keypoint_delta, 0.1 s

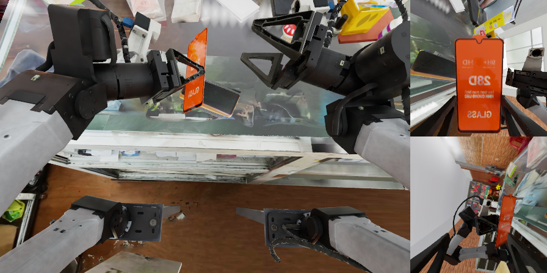R 77 280 243, -94 -6 33, 1 98 21, 93. L -34 362 235, 79 49 37, 56 -82 -12, 73. Camera 556, 0 95 30, 100 0 0

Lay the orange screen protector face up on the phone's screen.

R500498500503491503502498511 L512477497504446494542453511
